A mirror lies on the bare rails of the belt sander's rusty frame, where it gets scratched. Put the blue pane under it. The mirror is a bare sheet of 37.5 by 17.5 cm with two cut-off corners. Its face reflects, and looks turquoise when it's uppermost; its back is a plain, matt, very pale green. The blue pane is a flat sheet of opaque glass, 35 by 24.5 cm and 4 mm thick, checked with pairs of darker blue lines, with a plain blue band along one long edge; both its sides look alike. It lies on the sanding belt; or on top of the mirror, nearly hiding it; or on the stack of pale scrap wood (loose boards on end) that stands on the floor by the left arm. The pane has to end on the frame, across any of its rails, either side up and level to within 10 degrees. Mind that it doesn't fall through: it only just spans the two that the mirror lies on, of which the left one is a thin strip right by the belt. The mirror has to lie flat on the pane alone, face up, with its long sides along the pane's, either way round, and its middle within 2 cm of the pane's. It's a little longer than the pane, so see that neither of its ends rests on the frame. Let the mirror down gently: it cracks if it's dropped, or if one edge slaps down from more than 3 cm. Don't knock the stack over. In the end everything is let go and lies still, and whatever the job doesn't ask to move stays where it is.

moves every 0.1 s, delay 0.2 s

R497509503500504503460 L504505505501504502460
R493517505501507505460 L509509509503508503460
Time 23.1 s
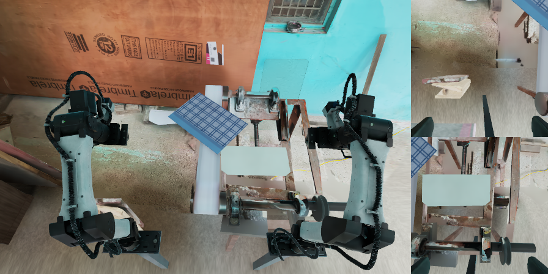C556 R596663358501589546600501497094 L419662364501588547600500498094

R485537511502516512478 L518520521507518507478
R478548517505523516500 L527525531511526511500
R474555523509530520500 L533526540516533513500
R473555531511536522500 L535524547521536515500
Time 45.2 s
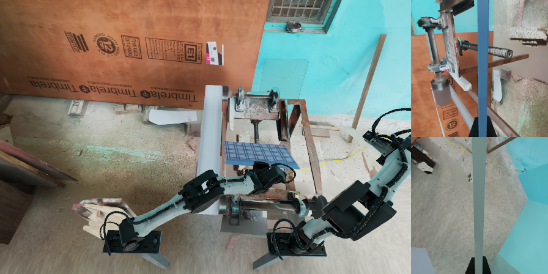C556 R664678349550578537562438547004 L563746382518552584492585448004

hold
L499501499500500500540
L499501499500500500540
L499503498499500501540
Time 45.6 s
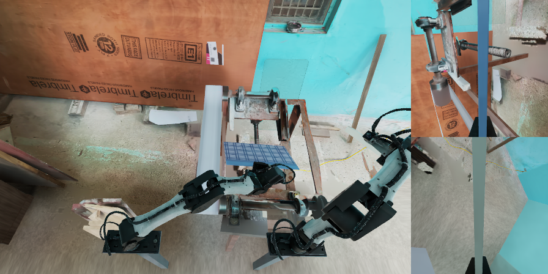C556 R664678349550578537562438547004 L563746382518552584493586449010

L499505497497501502540
L499506496497501502540
L500506496497502502524
L500506496497502502508
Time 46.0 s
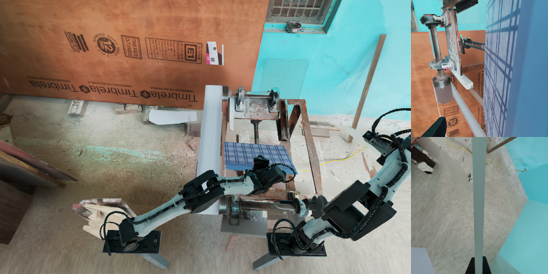C556 R664678349550578537562438547004 L563745383517550585495587450077

L500506496497502502500
L500506496497502502500
L500505496497502502500
L500504497498502502500
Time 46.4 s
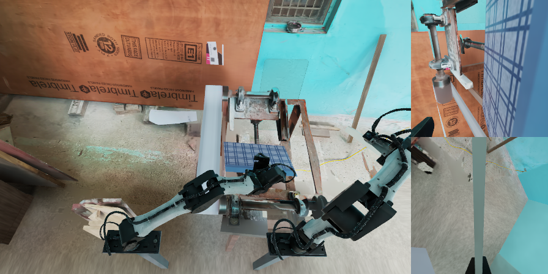C556 R664678349550578537562438547004 L563745383517550585494586450093

L500503498
L501502499
L500505499
L500509498499500500500
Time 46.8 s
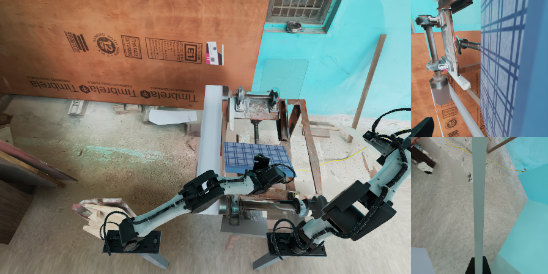C556 R664678349550578537562438547004 L563746382517552584493585448093

L500517497498500500500
L499525497497500500500
L499532496496500500500
L499540495495500500500
L498543496494500500500
L497543496494499501500
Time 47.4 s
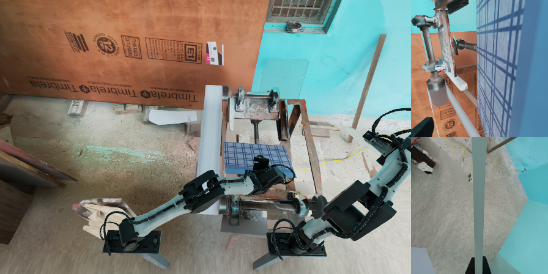C556 R664678349550578537562438547004 L563749382517554582493584447093

L497540497494499501500
L497537497494499500500
L497532495495499500500
L496528492496499500500
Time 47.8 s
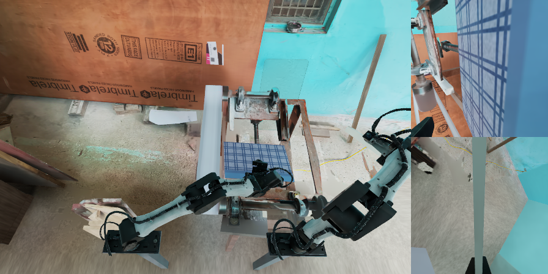C556 R664678349550578537562438547004 L563758380517559579492581442094

L497523487495499500500
L497519482494499500500
R490504504502497499496 L496513480492499501500
R481508508503494499496 L495506478490499502500
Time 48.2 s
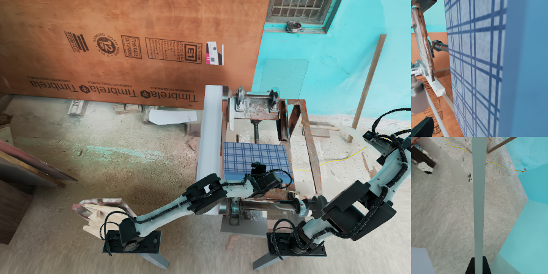C556 R664678349550578537562438547004 L562762379517561577494579439094

R460518515506487498496 L493485480490500502500
R441524525508481497496 L492461485492500501500
R428527534512475496496 L488433491494500500500
R425525540515472496496 L484420493496500500500
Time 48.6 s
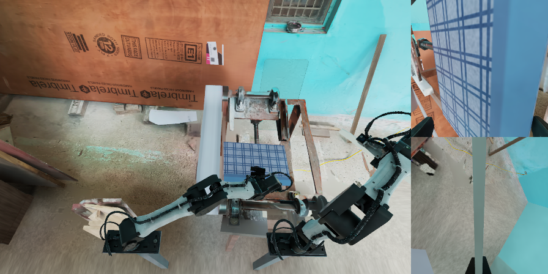C556 R657683350549578539560438550004 L561764374515568572493573432094

R427523543517471495496 L467434491495502504500
R429521544518472494496 L451457489494503508500
R429520545519472495496 L430484491493505513500
R428519545520473495496 L419495494493507514500
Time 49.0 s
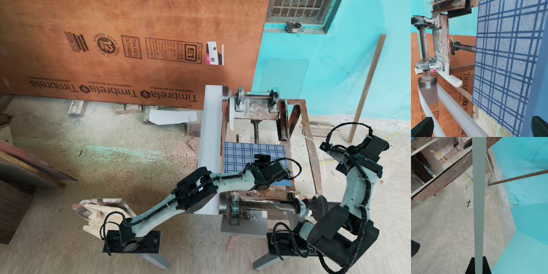C556 R632695359536575556544434561004 L561731374522564573501575434094

R427518545520473496496 L415493497494509512500
R426516545521474496496 L420484499496510507500
R431517543521477497496 L425477498498512504500
R436522541520481498496 L427476497498513504500
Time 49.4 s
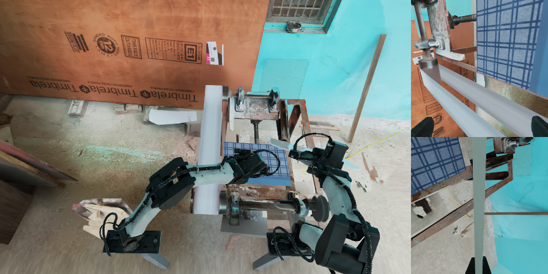C556 R607708369518568571522427565004 L534722374516570570493572431094

R446531534516489499496 L427480495498514505500
R452536528514495499496 L427484495497514506500
R464536523513501499496 L427487493496514507500
R473535521514504500496 L429489492495515508500
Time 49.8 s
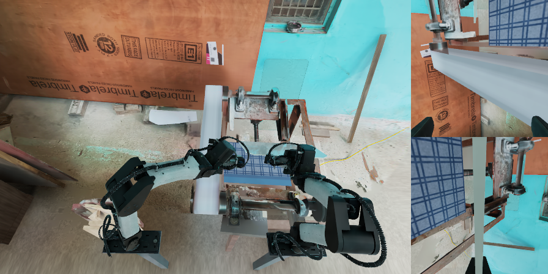C556 R584721378500563578507422563004 L508707377519568571490573433094

R484530519515506500496 L433494489494515509500
R491527518515506501496 L436501485492516510500
R496518515515505501496 L446510482490516510500
R498513513514505501496 L454515480488516510500
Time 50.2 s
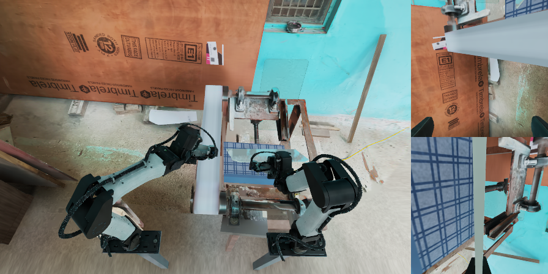C556 R573740381499563577504423563004 L484693381523564574488577437094

R499502511513504501496 L467521480488515509500
R498496510512503501496 L476523480488515508500
R499490510511502501496 L487525481488513506500
R500489509510502501496 L493525482489512505500
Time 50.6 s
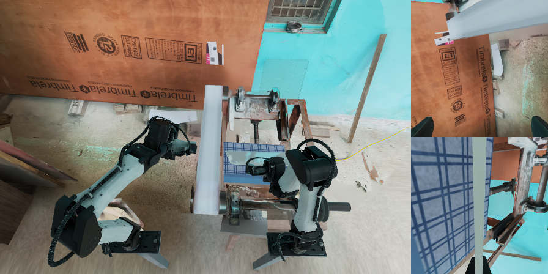C556 R572749383501561579505421561004 L467687382523565573482576438094

R501491507509502501496 L500524484490510503500
R501494505507502501496 L503522485491508502500
R502495503506502500496 L504522487492507502500
R502496503505502500496 L503521487492506502500
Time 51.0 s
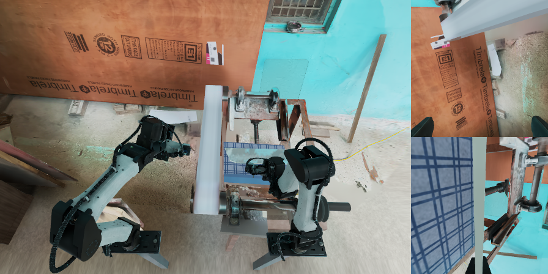C556 R572747384501557582506418557004 L463687380525567570476574437094

R501495503505502500496 L503521488492506502500
R500494502505501500496 L503521488492506502500
R500493502504500500496 L502519489493505501500
R500494501503500501496 L501517492494503501500
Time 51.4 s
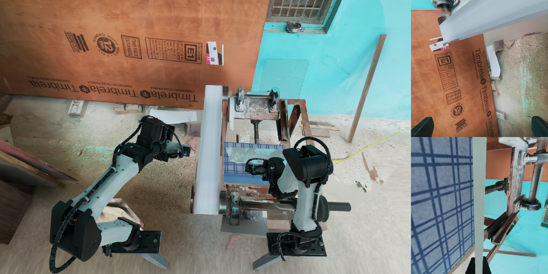C556 R572748385502556583506417556004 L464688379526569568474573436094

R500497499 L500513494496502501500
R501500498 L500507498
R501502497 L500504500
R501502497 L499502501
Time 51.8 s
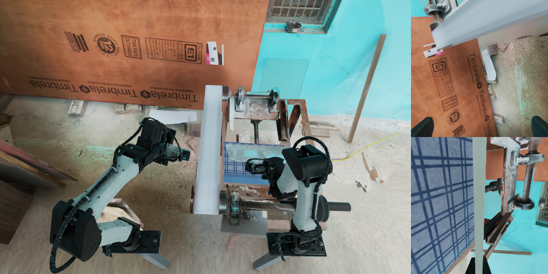C556 R572746386502552585507415552004 L464692377528572564471569434094

R501502498 L499502501
L499502501
hold
hold
